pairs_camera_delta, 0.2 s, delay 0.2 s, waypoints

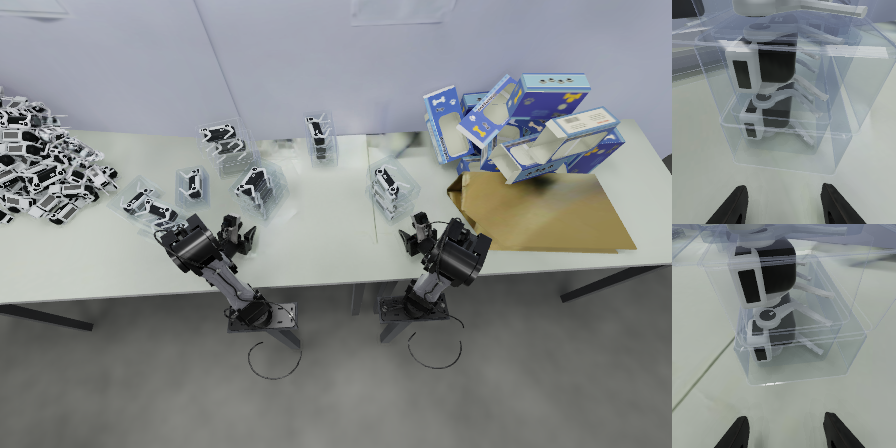R 246 17 1055, -41 -52 75, 89 -41 20, 53. L -308 11 1068, 35 -64 68, 93 30 -19, 52. Camera 987, -2 -46 -89

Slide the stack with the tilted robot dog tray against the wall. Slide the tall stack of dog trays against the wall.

R: position x=+6 y=-11 z=+0 rotation rx=+5.0 ry=-2.7 rz=+1.1 grip=-1 | L: position x=+0 y=+0 z=+0 rotation rx=-0.2 ry=+0.1 rz=-0.1 grip=+1
